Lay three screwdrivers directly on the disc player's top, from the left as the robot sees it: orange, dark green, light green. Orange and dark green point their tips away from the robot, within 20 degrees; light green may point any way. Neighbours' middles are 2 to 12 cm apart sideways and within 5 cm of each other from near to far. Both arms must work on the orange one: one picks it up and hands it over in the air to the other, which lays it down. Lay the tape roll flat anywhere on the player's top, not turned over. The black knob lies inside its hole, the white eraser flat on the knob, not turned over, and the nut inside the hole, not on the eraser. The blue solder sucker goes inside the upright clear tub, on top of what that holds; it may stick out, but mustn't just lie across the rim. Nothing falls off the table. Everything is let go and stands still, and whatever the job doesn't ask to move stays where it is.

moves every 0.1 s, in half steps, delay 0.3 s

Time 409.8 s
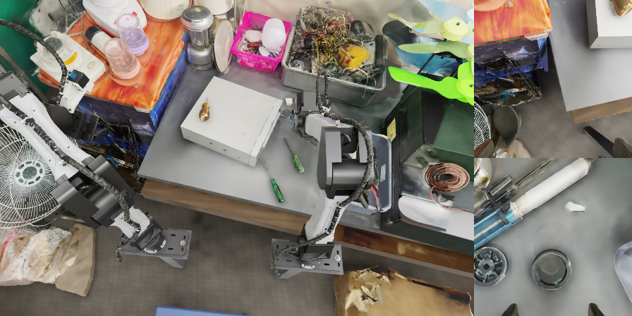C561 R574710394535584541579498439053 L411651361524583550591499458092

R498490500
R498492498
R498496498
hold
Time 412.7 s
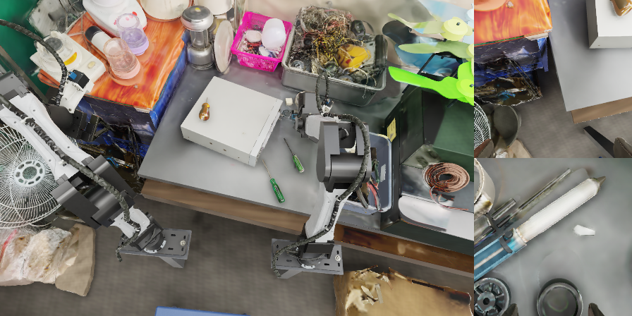C561 R577713399537580547578501438053 L411651361524583550591499458092

R501540485493500503495
R499534486494500503492
R498520492496500501492
R498504500500500500492
R499500504502500500492
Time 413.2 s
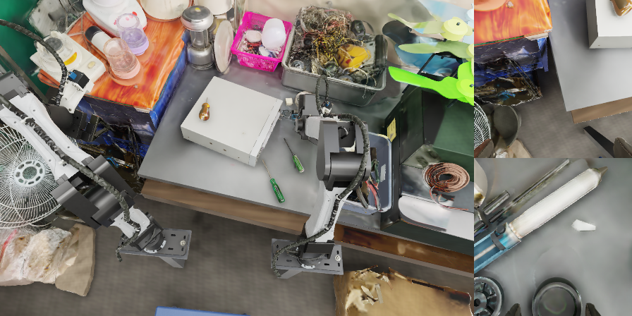C561 R577716398536582545578500438047 L411651361524583550591499458092

R500500502500500500492
R500500502500500500492
R500500500500500500495
R500500500500500500495
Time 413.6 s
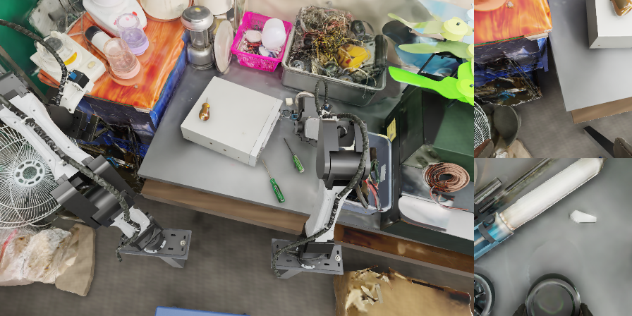C561 R577718397536582544578500438038 L411651361524583550591499458092

R500500500500500500506
R500500500
R500500500
R500500500
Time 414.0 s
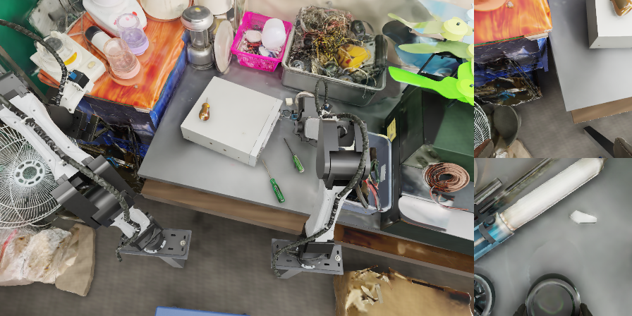C561 R577718397536582544578500438038 L411651361524583550591499458092

R500492500
R500484500
R500468500
R500452500
R484422499
R469394496504498499500
R433376491506496499500
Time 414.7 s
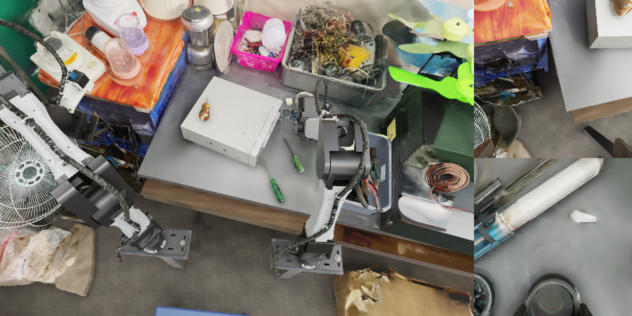C561 R577718397536583544578499438038 L411651361524583550591499458092

R400376481506494499500
R382390468502494498500
R382402458500496498500
R386416451497500496500
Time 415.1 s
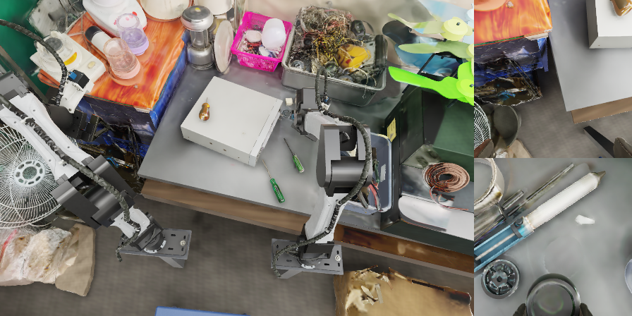C561 R568705398533582546581501441038 L411651361524583550591499458092

R388420450499502496500
R386434449501502496500
R384444449501502496500
R384462449501502494500
